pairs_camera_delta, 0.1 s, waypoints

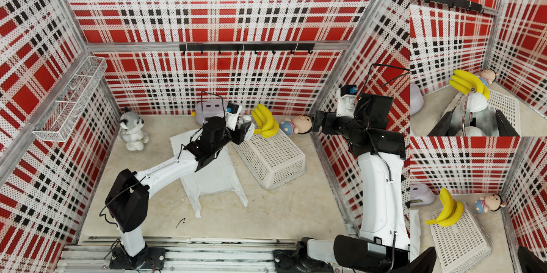R 420 -62 679, 8 -31 95, 100 6 -7, 94. L 145 -56 766, 70 -48 54, 72 43 -54, 52. Camera 893, -1 -62 -78

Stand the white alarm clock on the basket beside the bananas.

R: position x=+0 y=+0 z=+0 rotation rx=+0.4 ry=+0.1 rz=-0.1 grip=+1 | L: position x=+48 y=+14 z=+17 rotation rx=-0.3 ry=+1.6 rz=+1.3 grip=-41
